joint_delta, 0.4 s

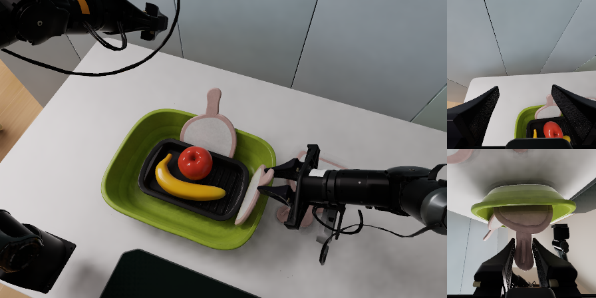R joints 12 104 -46 74 58 47, 263 -61 155, 0 85 -53, -100 2 2, 32. L joints -11 78 -63 16 28 -21, 416 253 326, 77 -10 -63, -7 -99 7, 94. Camera 24 -58 700, 44 17 -88, 35 -94 0

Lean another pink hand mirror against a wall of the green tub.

R505508499501492486468 L500500500500500500499
